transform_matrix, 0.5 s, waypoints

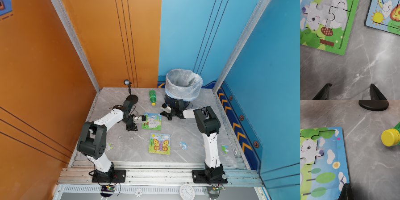R 452 -39 17, 23 83 -50, 96 -26 1, 0. L 303 159 76, 6 -37 -92, -99 -15 -1, 54. Camera -122 48 897, 64 1 -77, 1 -100 -1
right matrix: 0.126 0.965 0.232 0.452 0.486 -0.264 0.833 -0.039 0.865 0.008 -0.502 0.017; gripper: 0.000
left matrix: 0.140 -0.988 0.064 0.303 -0.914 -0.154 -0.375 0.159 0.380 -0.006 -0.925 0.076; gripper: 0.054

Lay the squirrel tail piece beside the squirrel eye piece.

right matrix: 0.172 0.959 0.223 0.447 0.512 -0.281 0.812 -0.043 0.841 -0.025 -0.540 0.002
left matrix: 0.230 -0.959 0.165 0.268 -0.842 -0.281 -0.460 0.214 0.488 -0.033 -0.872 0.085
